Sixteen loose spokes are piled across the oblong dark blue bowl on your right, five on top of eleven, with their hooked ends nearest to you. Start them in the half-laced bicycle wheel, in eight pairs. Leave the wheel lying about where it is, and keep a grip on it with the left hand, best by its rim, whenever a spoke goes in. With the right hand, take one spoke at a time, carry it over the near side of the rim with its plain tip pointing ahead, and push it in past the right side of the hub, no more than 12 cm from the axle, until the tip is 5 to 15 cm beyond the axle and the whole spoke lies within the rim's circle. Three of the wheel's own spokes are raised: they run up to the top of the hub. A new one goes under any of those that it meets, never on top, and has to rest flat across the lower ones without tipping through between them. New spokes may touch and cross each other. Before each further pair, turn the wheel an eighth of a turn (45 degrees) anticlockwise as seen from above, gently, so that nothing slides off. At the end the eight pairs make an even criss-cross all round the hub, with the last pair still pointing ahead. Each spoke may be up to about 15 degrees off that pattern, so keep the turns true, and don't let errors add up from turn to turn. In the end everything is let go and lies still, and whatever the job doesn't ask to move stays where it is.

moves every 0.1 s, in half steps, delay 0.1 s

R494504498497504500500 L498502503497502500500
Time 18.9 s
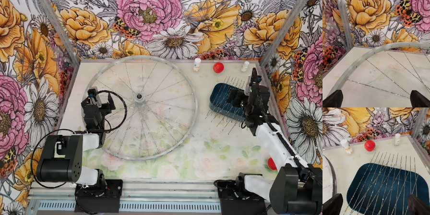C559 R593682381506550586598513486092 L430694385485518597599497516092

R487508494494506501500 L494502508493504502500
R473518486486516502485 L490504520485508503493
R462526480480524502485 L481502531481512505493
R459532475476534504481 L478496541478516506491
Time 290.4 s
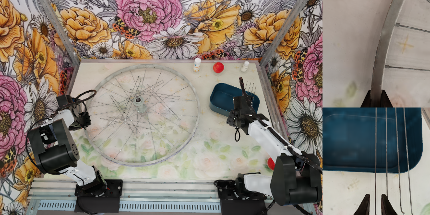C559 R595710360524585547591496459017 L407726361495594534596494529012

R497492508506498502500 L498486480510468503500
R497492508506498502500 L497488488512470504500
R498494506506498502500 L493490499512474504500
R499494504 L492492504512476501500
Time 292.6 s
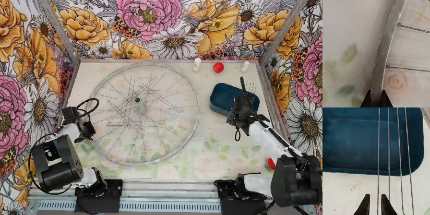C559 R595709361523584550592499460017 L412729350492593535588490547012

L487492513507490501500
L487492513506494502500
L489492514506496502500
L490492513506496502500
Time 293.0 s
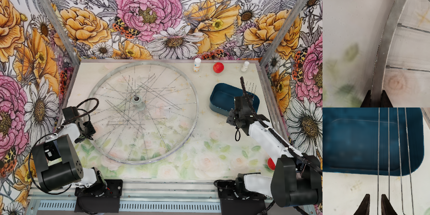C559 R595709361523584550592499460017 L412729350491593535586490550012

L490492513506498502500
L491492511506498502500
L494492511
L495494509
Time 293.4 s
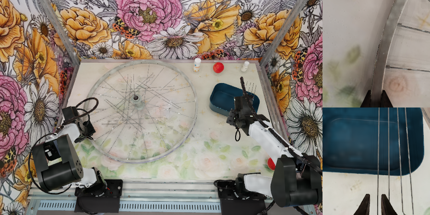C559 R595709361523584550592499460017 L411729351490593535585490551012

L498494506
L499496507
L501496506
L502496504
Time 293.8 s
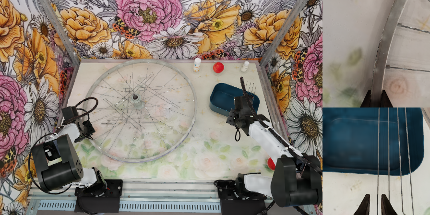C559 R595709361523584550592499460017 L410729351489593536585490551012

L502496504
R503506500 L502496504
R503510500 L502496504
R504516498 L502496504
R504520498 L500496503
R503522500 L500496503
R502520501 L500496503
R500520503 L500496503
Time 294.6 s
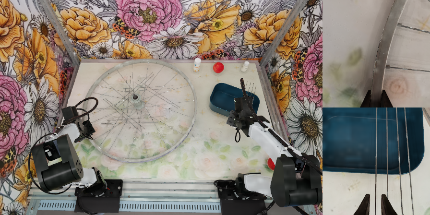C559 R595711360523584549591499460017 L410729351489593536585490551012

R502522501 L500496503
R502520501
R500520503
R500514503
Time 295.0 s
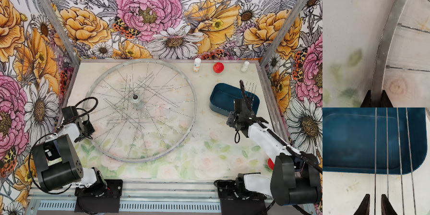C559 R595713360523584549591499459017 L410729352489592537585490551012

R500512503
R500510503
R499510502
R500512500500498500495
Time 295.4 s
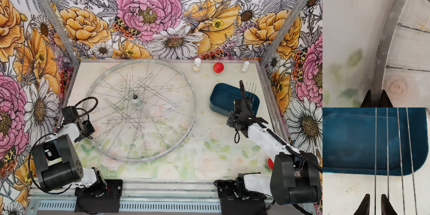C559 R596714360523584550591499459017 L410729352489592537585490551012

R500512500498498499495
R500510500498498499494
R499504502500498500495
R499500502502500501495
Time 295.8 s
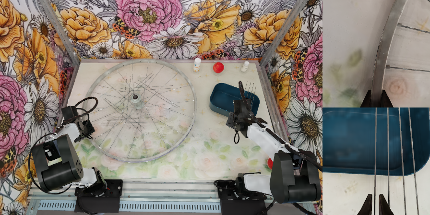C559 R596715360523584549592498460009 L410729352489592537585490551012

R499500502502500501495
hold
hold
hold
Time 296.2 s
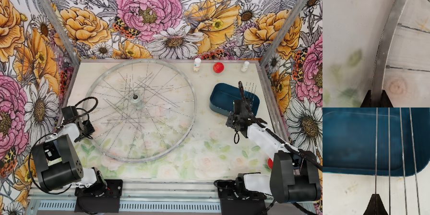C559 R595715361523584550592499460001 L410729352489592537585490551012

hold
R501486498
R501474498
R494456485
R487436472
R476420453
R469418440
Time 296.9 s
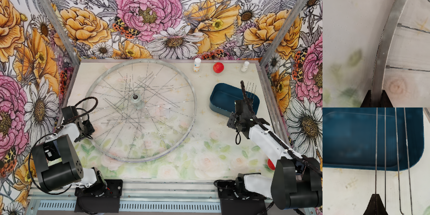C559 R595711358522584550592499460001 L410728352489592537585490551012

R478444450
R494470465495506496500
R506490482494508495500
R507490491495506496500
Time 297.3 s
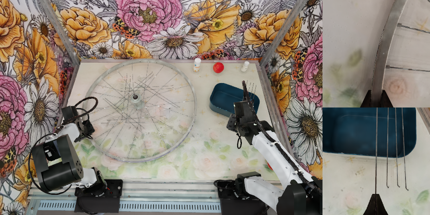C559 R591703352521583551592500462001 L410728352489592537585490551012

R504486498500504497500
R503484500
R503486502
R500490503
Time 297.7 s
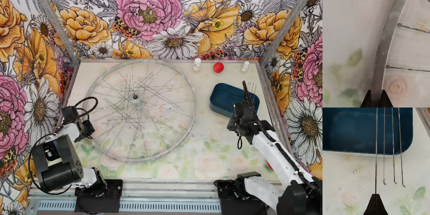C559 R592703351522584549592499461001 L410728352489592537585490551012

R500494500
hold
hold
hold
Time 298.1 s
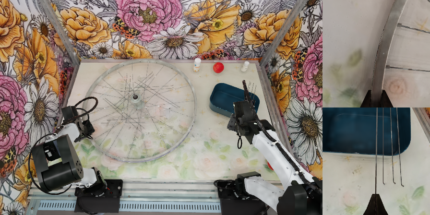C559 R592702351523584549592498460001 L410728352489592537585490551012

hold
R486498499
R474500495501496498500
R447502486501490498500
R432506480502488497500
